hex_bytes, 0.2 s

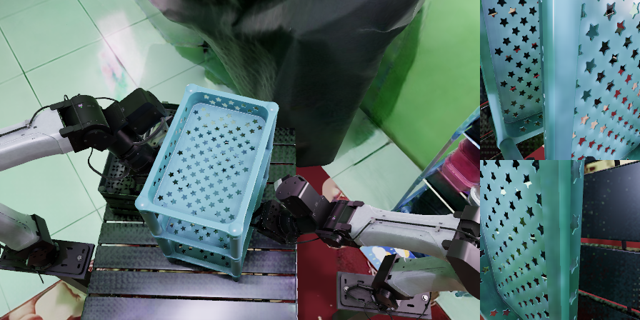R 40 908 322, -68 71 18, 68 70 -21, 41. L -135 775 364, 52 83 -18, 80 -55 -22, 31. Camera 984, 0 88 48, 100 0 0

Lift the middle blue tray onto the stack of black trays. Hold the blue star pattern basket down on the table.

8027FA82F80080080092D8007FE815800800800AEB
